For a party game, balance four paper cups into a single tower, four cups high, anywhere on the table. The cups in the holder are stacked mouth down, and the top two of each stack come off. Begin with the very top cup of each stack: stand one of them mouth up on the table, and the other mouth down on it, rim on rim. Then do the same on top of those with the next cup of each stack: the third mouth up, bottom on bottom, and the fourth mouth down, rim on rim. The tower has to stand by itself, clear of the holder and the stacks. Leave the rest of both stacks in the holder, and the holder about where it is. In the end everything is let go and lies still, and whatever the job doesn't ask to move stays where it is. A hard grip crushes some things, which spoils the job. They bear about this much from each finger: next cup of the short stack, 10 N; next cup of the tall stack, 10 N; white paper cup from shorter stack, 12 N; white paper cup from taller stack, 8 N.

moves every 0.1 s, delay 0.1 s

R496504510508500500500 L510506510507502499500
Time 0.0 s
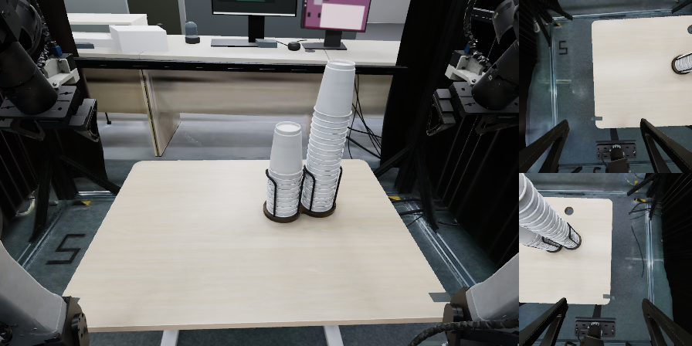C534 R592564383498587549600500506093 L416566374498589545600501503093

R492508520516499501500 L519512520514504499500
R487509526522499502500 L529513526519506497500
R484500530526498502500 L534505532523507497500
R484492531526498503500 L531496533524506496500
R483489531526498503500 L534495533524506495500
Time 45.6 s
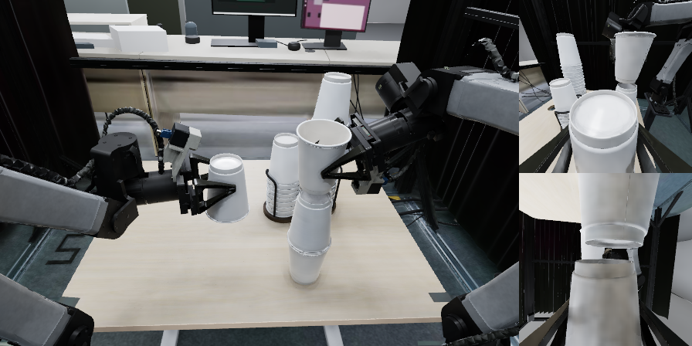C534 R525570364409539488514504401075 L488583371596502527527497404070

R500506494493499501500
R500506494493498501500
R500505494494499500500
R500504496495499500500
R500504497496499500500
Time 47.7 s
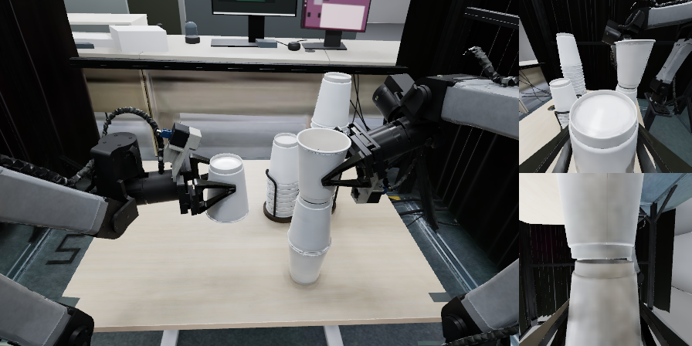C534 R525573362409538484516496401075 L488583371596502527527497404070

R499502501
R500502501
hold
hold
hold
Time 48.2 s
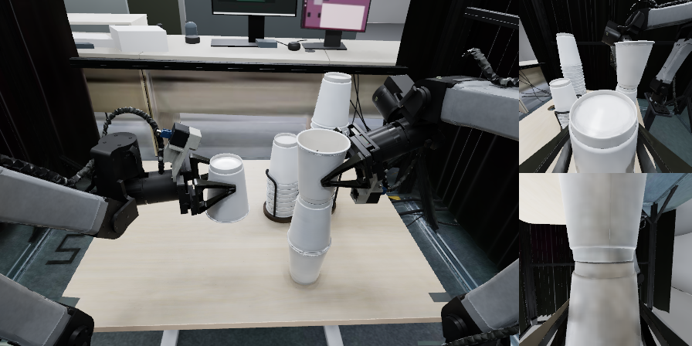C534 R525574363409538484516497401075 L488583371596502527527497404070

hold
hold
R500501500500501500519
R500500500500501500519
R500500500500500500512
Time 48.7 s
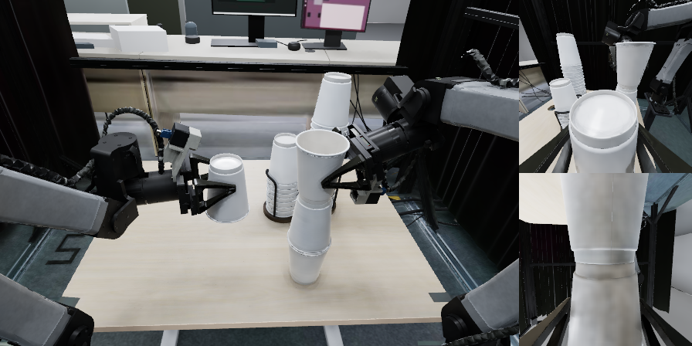C534 R525575363409538484516497401093 L488583371596502527527497404070

R500498499
R500497499
R500497499
R503498500 L502485500501501499500
R506497500 L504470501502502498500
R507497501 L505464501502502497500
R511497501 L506457502501503498500
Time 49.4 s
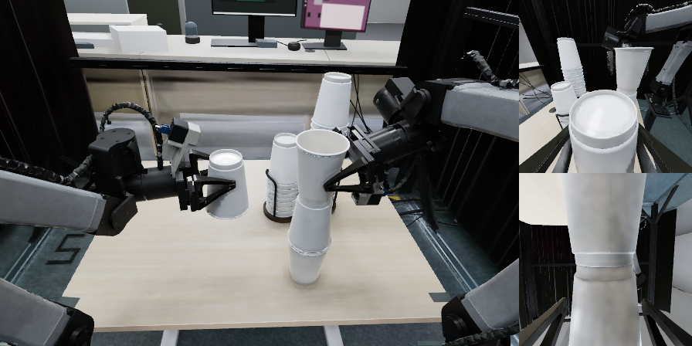C534 R526574363409538485515497401093 L488579371596500527527499404070

R515498502 L507460500498505499500
R518500502 L508458499496505499500
R513501500 L507471498496505500500
R512498495503499499500 L508473496495505500500
R513493493506499498500 L510471496494506501500
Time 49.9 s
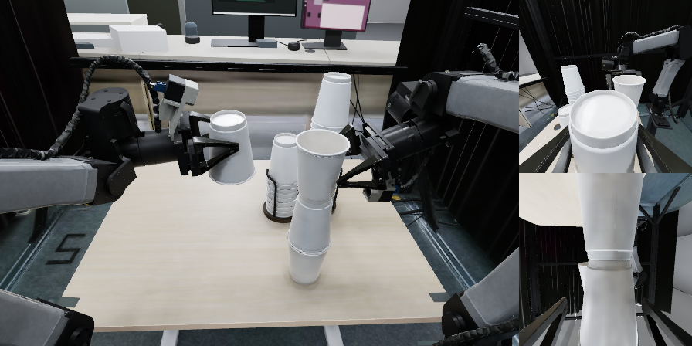C534 R532574365409538486514498401093 L490561372597496523524503403070

R516489494508500498500 L512461496495506501500
R513490494508500498500 L509468496496505501500
R513489490510501496500 L511472495495505501500
R513489488511501494500 L515475495494506502500
R516486489514503492500 L519466494495506501500
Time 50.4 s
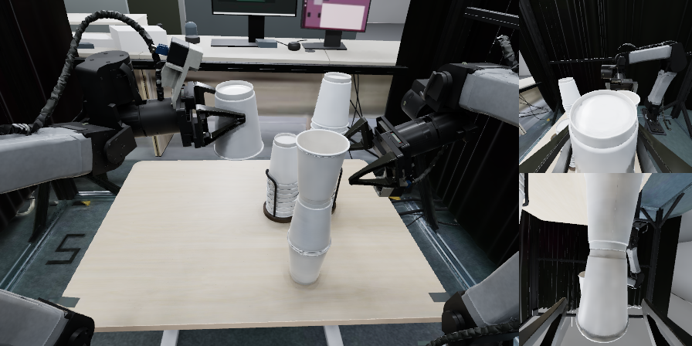C534 R537570364408539492512507401093 L494548371598496519519504402070

R512490492511502493500 L515474498495505501500
R512491492511503493500 L521483499494504502500
R512491491511503492500 L529488499492504503500
R514487490513505491500 L537484498493505503500
R511489492511504492500 L527487501495502502500
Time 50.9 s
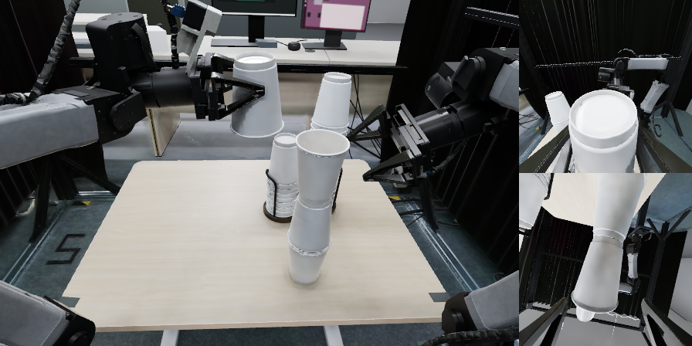C534 R541565360410544502508522403093 L503536367599496509509503400070

R510489491512504492500 L528494502496501503500
R510490492511505492500 L534503501495501504500
R512487491513506491500 L544504500496502504500
R510489493511506493500 L534504501497501503500
R510489493511506493500 L532507503498500503500
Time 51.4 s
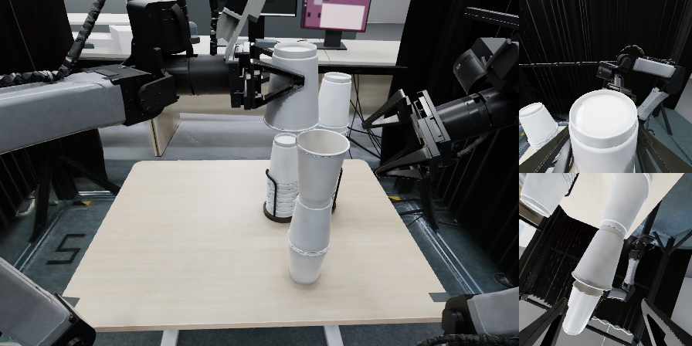C534 R544558356413548515505538407093 L517532364600498502502500400070

R510490494511507492500 L531508502
R510489495512508492500 L533509501500500502500
R509490497511507493500 L528508500
R509489498511507493500 L516507505
R509489501512507493500 L508504506
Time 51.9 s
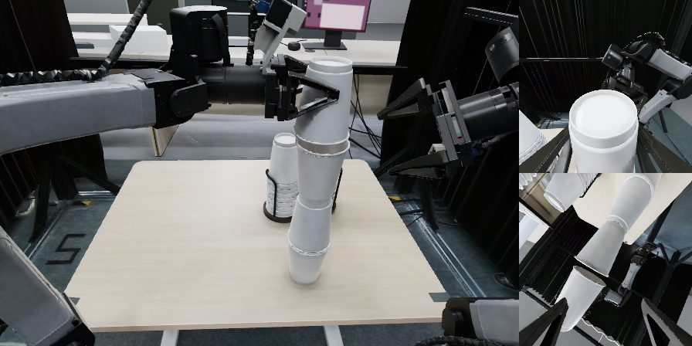C534 R547553350418549528501551414093 L529537362600502500500497400070

R509488501513507493500 L504503505
R509490502512507494500 L504506504
R508493504509506495500 L504507504
R507492504508506495500 L504508503
R507492506508505495500 L504506503
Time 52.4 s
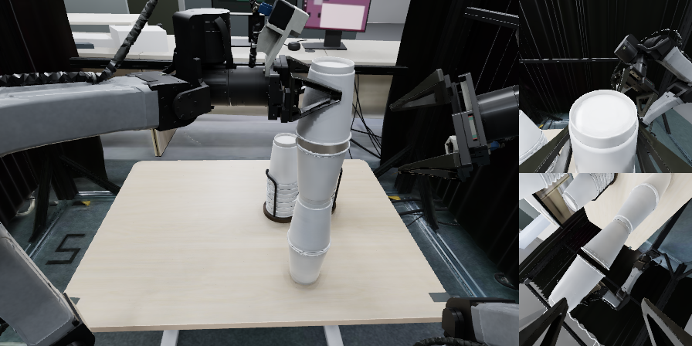C534 R549549347421549537499560420093 L529537363600500501501499400070

R507491505510505495500 L504506503
R508490504511506495500 L504507503
R507491503510505495500 L504507503
R506493505508504496500 L503507503
R504495508506503497500 L503506503
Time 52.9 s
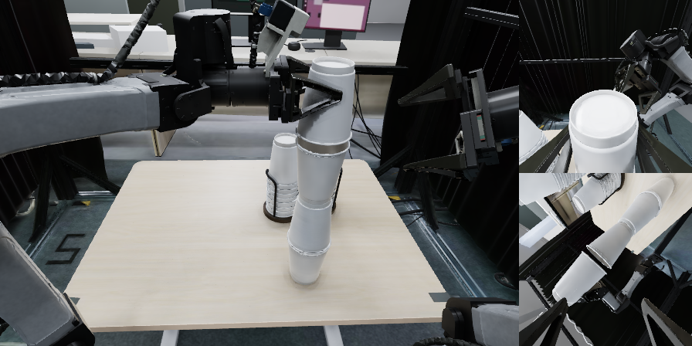C534 R550547346424548544498565424093 L529538363600500501501499400070

R504497508505503497500 L502504502
R504497508504503497500
R504497508504503497500
R503497506503502498500
R502497505503501499500
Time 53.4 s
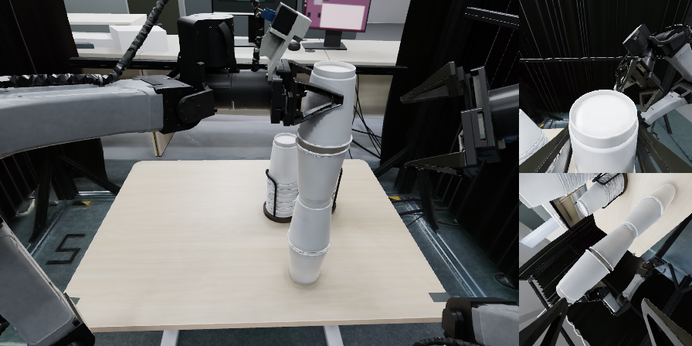C534 R551547347426548547498567426093 L530539364600501501501499400070

R501498503
hold
hold
hold
hold
L499501499
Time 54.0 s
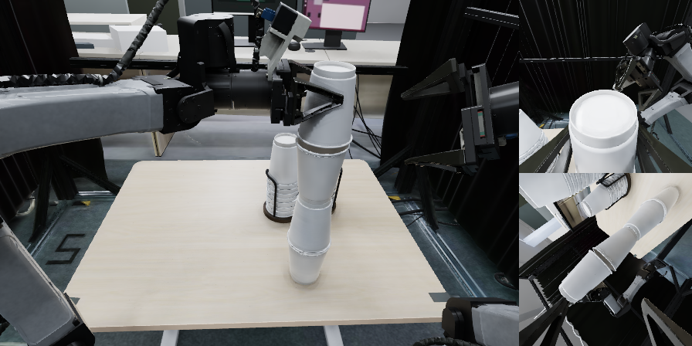C534 R551546348426548548498569427093 L530539364600501501501499400070

L499503499
L499504499
L499503499
hold
L499499499
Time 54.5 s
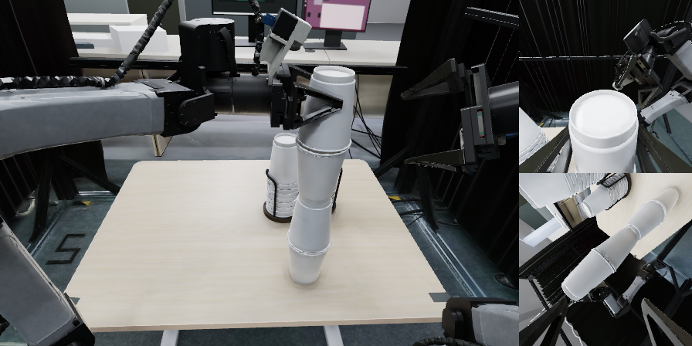C534 R551546348426548548498569428093 L530540364600501501501498400070

L499499499
L499500499
hold
hold
L499500499
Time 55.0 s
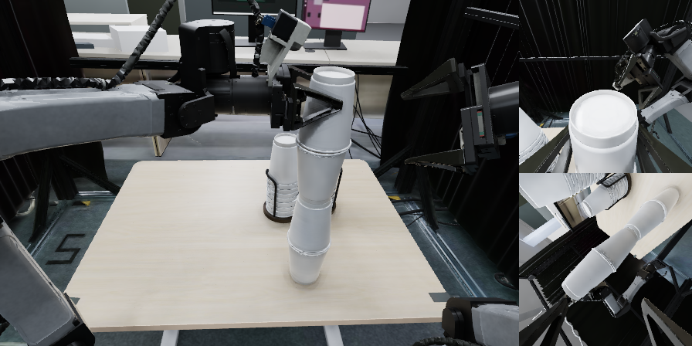C534 R551546348426548548498569428093 L530541364600501501501499400070

hold
hold
hold
hold
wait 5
L499500499499501500524
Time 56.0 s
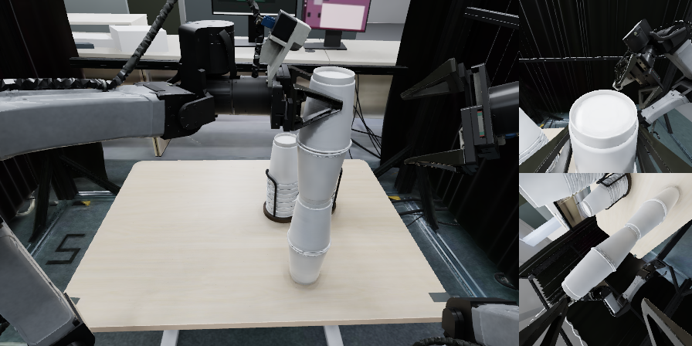C534 R551546348426548547498569427093 L530541364600501501501499400070

L499500499499501500524
L499499500500500500515
L499498500
L499498499
L499498500
L495498500
L492498500
L483499499
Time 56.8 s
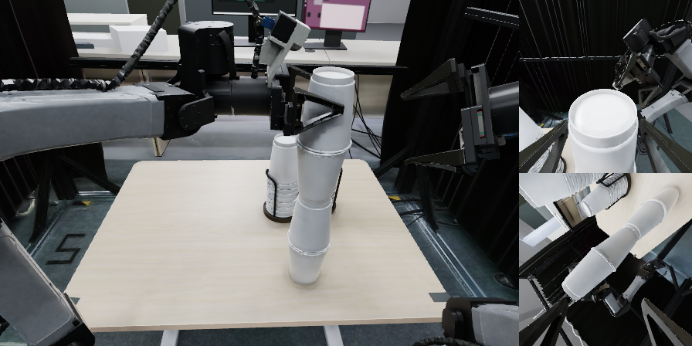C534 R551546348426548547498569427093 L529541363600501501501499400092

L475500500
L465501500
L463501499
L469501497
L475502496499503501500
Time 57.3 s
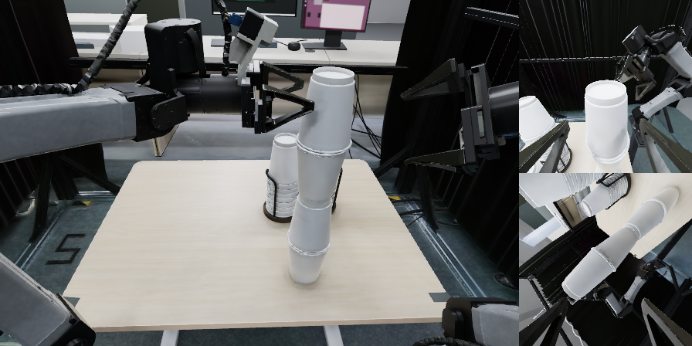C534 R551546348426548547498569427093 L518540364600500504504500400092

L480504496498504501500
L482506498498503501500
L484505498498503501500
L487504498498503501500
L489502498498502501500
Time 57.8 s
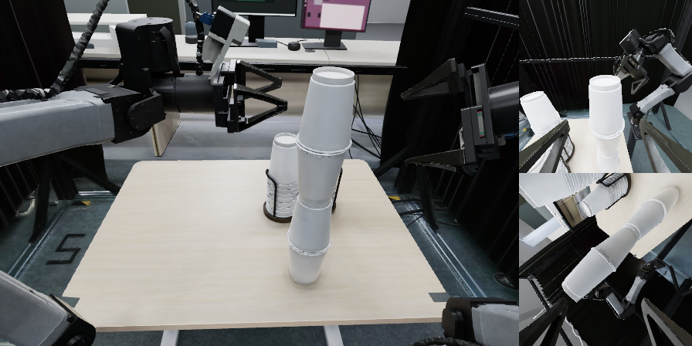C534 R551546348426548547498569427093 L509540364600500503503500400092

L493503499
L494504499
L493504500
L491505501
L492504500
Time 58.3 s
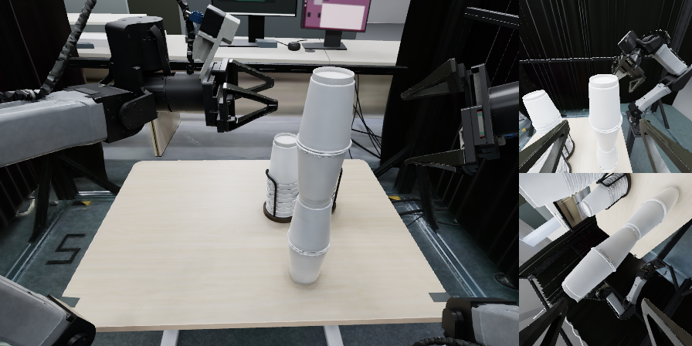C534 R551546348426548547498569427093 L506539363600500502502500400092

L495503499
L498503499
L499503501
L499503501
L499503501
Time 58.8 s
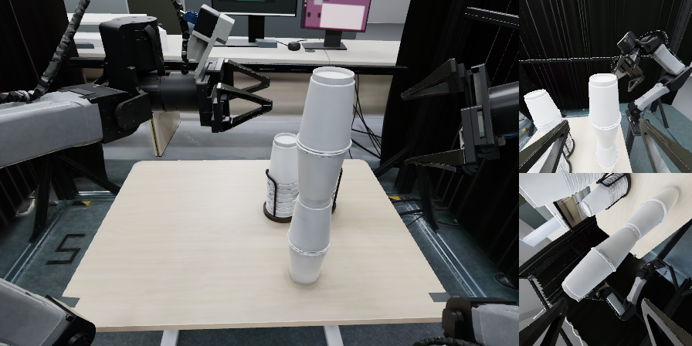C534 R551546348426548547498569427093 L505539363600500501501500400092

L500503502
L500503501
L500502501
L500502501
L500502501
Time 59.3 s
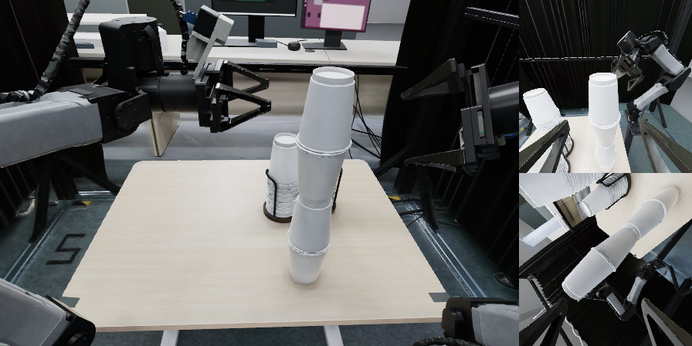C534 R551546348426548547498569427093 L504540363600500501501499400092

L501502501
L501501501
hold
hold
hold
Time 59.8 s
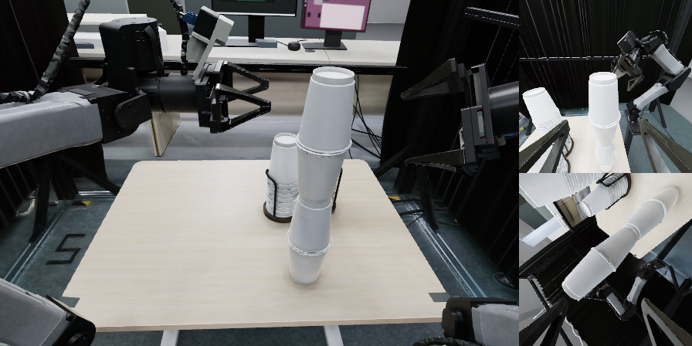C534 R551546348426548547498569427093 L504540363600500501501499400092

hold
hold
hold
hold
hold
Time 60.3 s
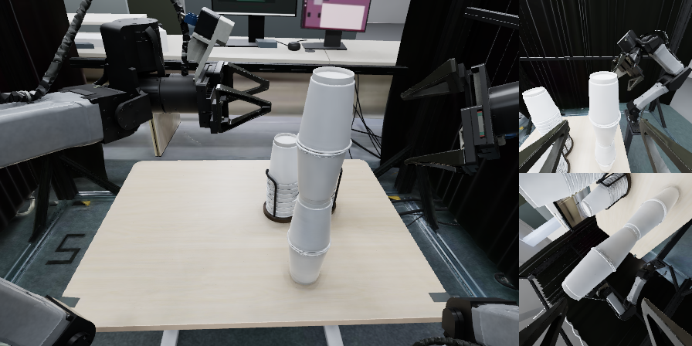C534 R551546348426548547498569427093 L505540363600500501501498400092

done
